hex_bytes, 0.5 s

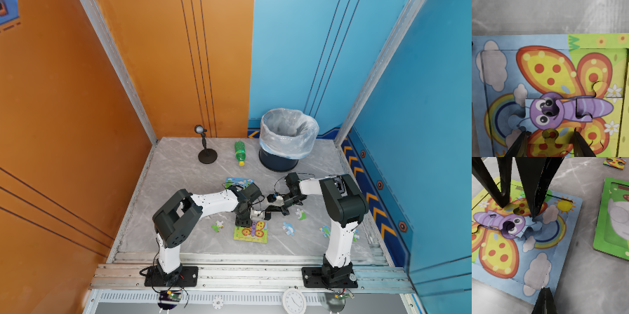R 144 878 392, -80 57 -19, -23 0 97, 0. L 51 871 336, 26 96 -2, -13 1 -99, 39. Camera 897, 0 77 64, 100 1 0

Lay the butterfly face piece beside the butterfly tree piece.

8008008008067F2808FFF7FC8007F68008008009EB
